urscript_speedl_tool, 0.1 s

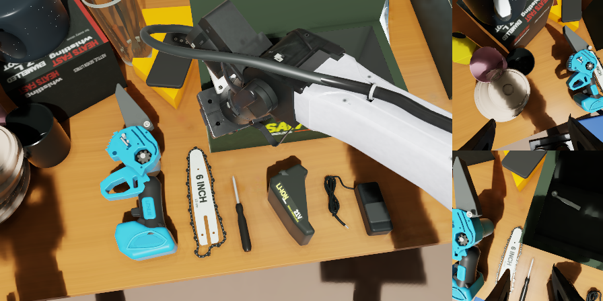R -23 542 339, -27 88 39, 90 9 43, 43. L -367 416 264, 12 89 44, 97 -1 -23, 74. Camera 711, -3 89 45, 100 4 0

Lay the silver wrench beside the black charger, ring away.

speedl(in_tool([0.061, 0.104, 0.030, 0.22, 0.02, -0.51]), a=5) # right
rq_move(149) # right
speedl(in_tool([0.000, 0.000, 0.000, 0.00, 0.00, 0.00]), a=5) # left
rq_move(50) # left
